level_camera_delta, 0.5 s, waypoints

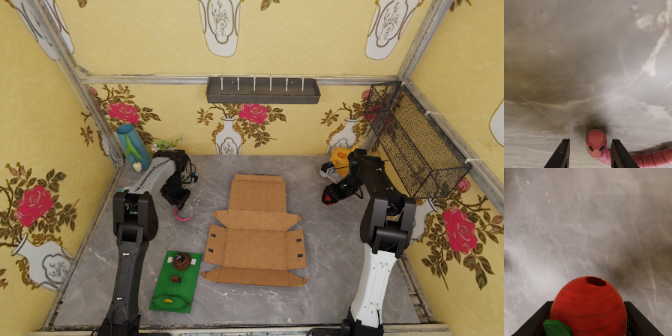R 320 785 538, -31 94 14, 83 20 51, 57. L -291 823 525, -12 99 -12, 85 4 -53, 33. Camera 845, 1 75 66, 100 -1 0

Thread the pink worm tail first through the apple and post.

R440460470502499500483 L503507497498498499499
